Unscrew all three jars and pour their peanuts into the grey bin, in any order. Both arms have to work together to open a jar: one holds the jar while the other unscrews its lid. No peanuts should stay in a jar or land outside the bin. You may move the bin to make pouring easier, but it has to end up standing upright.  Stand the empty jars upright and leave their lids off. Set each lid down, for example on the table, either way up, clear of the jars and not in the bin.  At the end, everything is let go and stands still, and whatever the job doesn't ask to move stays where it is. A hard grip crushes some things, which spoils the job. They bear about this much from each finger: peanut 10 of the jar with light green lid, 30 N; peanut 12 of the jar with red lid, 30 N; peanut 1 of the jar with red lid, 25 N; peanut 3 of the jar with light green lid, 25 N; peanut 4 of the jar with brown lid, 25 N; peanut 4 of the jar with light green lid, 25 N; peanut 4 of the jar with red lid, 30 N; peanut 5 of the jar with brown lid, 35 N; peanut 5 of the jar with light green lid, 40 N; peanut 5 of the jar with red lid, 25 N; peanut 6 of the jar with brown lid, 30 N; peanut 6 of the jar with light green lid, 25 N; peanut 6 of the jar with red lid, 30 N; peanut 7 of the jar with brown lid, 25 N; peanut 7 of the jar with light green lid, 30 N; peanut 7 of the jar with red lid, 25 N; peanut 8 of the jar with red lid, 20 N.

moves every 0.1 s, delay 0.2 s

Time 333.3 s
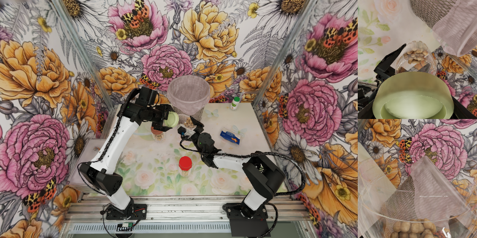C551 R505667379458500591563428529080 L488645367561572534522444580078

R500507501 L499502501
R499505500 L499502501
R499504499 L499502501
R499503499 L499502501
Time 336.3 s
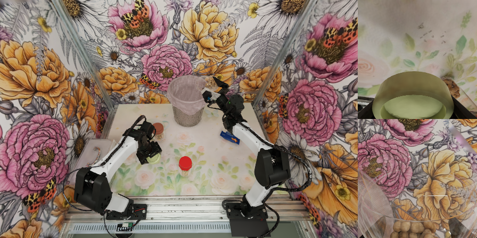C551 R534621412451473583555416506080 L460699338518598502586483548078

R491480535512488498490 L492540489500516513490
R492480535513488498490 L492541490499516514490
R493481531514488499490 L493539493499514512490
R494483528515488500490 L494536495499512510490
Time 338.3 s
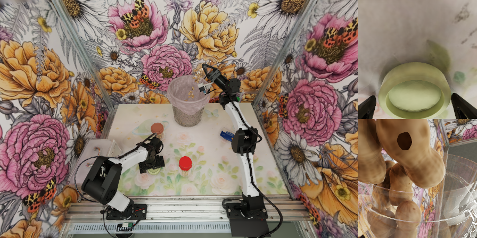C551 R529612432426453547476454415080 L457719334501600502596499527095

R484493466513488488490 L504482480513506508500
R486494468511489489490 L505490478516505509500
R490492477508493492490 L507497478519505509500
R494490485504496496490 L509498482521504508500
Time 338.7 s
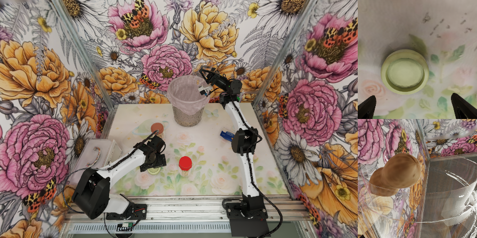C551 R524612423415457530483469407080 L461710330500599517598497517095

R497489491 L512498486524503506500
R498487494 L513498488525503504500
R499487496 L514498489526503503500
R499487497 L514498490527503502500
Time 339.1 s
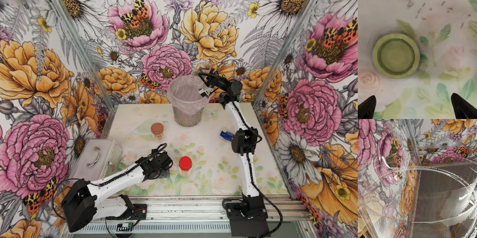C551 R523612420412459525485474405080 L467710322499593537600499505095

R499487498 L515497491528503500500
R499487498 L515497492528503499500
R499487498 L516495494529502497500
R499487498 L517494495529503497500
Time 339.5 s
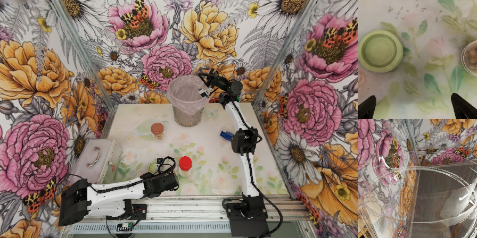C551 R523612420412460524485474404080 L474710314505580560600499492095

R499487498 L519495497529502497500
R499487498 L520493499530503497500
R499487498 L523492501531502496500
R499487498 L525490502531502496500
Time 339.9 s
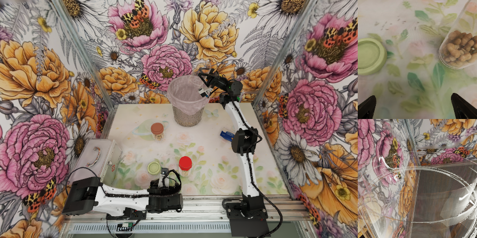C551 R523612420412460524485474404080 L481710311512565575599499485095

R499487498 L526489502530501495500
R500487498 L526487502528501495500
R500487498 L524485502524501494500
R501487498 L521485501521501494500
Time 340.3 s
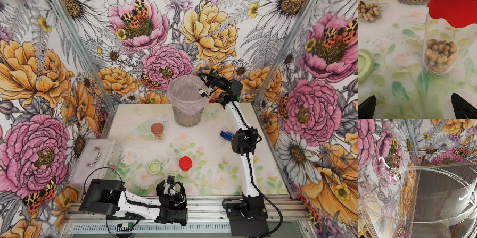C551 R523613420412460524485474405080 L488710310516544588598502481095

R500487497 L517487500519500496500
R500486497 L515489499516500498500
R501486497 L512491499515500499500
R501487497 L508492499513501499500
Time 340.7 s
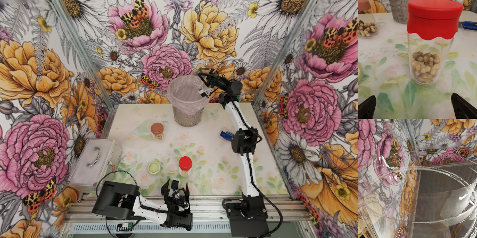C551 R523613420412460525485473405080 L495708310519529594598500480095

R501487497 L508493498512501500500
R501487497 L509494498512501500500
R501487498 L508496498511501502500
R501488498 L505496498510501503500
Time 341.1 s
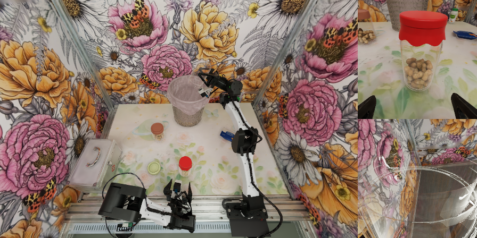C551 R523612420412460525485473405080 L497707310520521596598497480095

R501488498 L503496498508500503500
R501488498 L502497498506500503500
R500488498 L501498498505500504500
R500488498 L498499499505501504500
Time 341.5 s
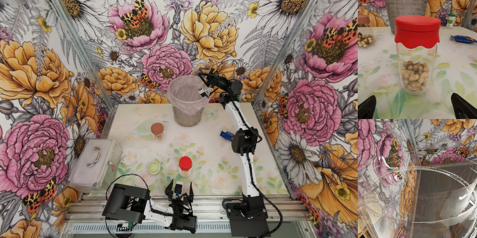C551 R523612420412460525485473405080 L499706310520517597598496480095

R501489498 L497499499505501505500
R501489498 L497499499505501505500
R501489498 L496499499505501505500
R500489498 L496500499505501505500
